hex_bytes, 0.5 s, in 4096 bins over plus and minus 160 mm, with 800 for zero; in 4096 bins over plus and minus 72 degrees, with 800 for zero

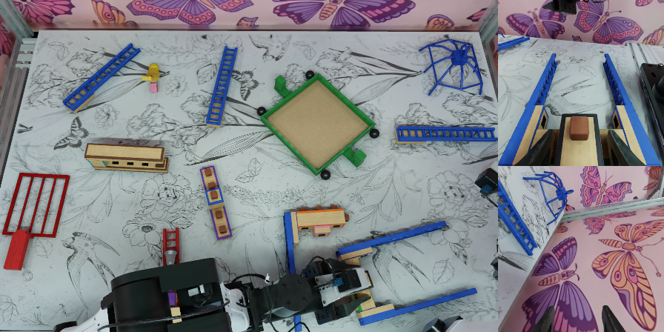R 519 728 315, 27 18 94, 24 -96 12, 44. L 199 822 122, 94 26 24, 25 0 -97, 54. Camera 866, 0 92 40, 100 0 0

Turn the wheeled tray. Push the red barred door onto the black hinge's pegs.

9AE556A4DA7571AA8E8719E571B6897B981E833668
